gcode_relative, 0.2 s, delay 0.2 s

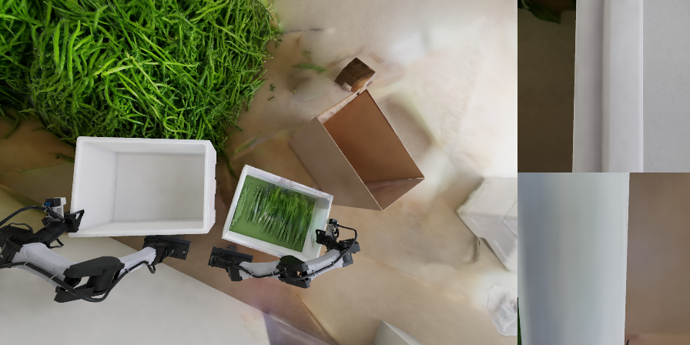R 268 -605 213, 26 8 -96, -4 -99 -9, 23. L 112 527 347, 48 11 -87, 26 -97 2, 24. Camera 362 -82 1232, 14 -10 -99, 25 -96 13

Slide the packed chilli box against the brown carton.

T1 G91 G1 X0.0 Y0.0 Z0.0 A0.0 B0.0 C0.0 S0.0
T2 G91 G1 X1.4 Y1.0 Z-33.0 A-0.1 B0.0 C0.3 S0.0
